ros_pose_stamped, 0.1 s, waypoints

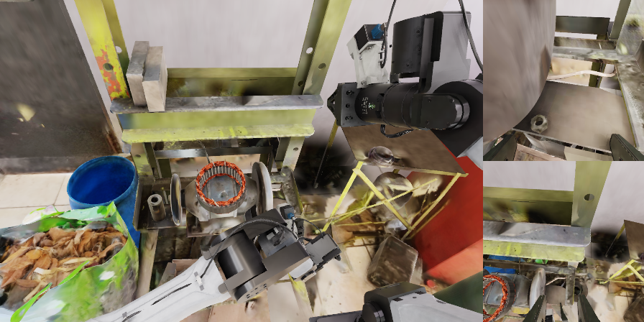R 332 -218 1087, 82 7 -57, 8 -100 0, 29. L 327 -162 655, 93 18 -32, 19 -98 -1, 83. Camera -45 36 1374, 65 -14 -75, -13 -99 7
right_pose: {position: {x: 0.3323, y: -0.2179, z: 1.0869}, orientation: {x: -0.886, y: -0.035, z: -0.462, w: 0.019}}
right_gripper: {position: 0.0293}
left_pose: {position: {x: 0.3266, y: -0.1621, z: 0.6546}, orientation: {x: -0.809, y: -0.077, z: -0.580, w: 0.059}}
left_gripper: {position: 0.0833}

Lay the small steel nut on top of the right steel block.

right_pose: {position: {x: 0.3331, y: -0.2183, z: 1.0871}, orientation: {x: -0.886, y: -0.034, z: -0.462, w: 0.020}}
right_gripper: {position: 0.0305}
left_pose: {position: {x: 0.3361, y: -0.1614, z: 0.6540}, orientation: {x: -0.816, y: -0.068, z: -0.571, w: 0.062}}
left_gripper: {position: 0.0844}
